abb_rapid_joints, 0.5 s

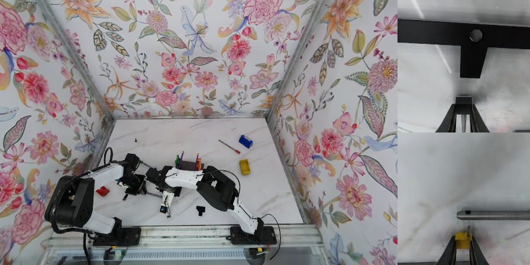R joints 64 127 94 -55 9 -100, 207 69 14, 15 -4 -99, 27 96 0, 16. L joints -9 88 41 -45 15 -83, 206 230 18, -7 -25 -97, 96 -26 0, 18. Camera -120 -61 901, 64 0 -77, -1 -100 0
T_ROB_R: MoveAbsJ [64.3,127.3,93.9,-54.7,9.0,-99.8], vmax, fine, tool0;
T_ROB_R: g_MoveTo 16.3;
T_ROB_L: MoveAbsJ [-8.7,88.2,41.2,-44.8,15.1,-83.4], vmax, fine, tool0;
T_ROB_L: g_MoveTo 17.6;

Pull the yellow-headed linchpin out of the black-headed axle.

T_ROB_R: MoveAbsJ [65.9,125.4,97.1,-60.5,9.0,-98.1], vmax, fine, tool0;
T_ROB_R: g_MoveTo 0.0;
T_ROB_L: MoveAbsJ [-8.5,87.5,42.2,-46.6,15.0,-83.2], vmax, fine, tool0;
T_ROB_L: g_MoveTo 33.8;
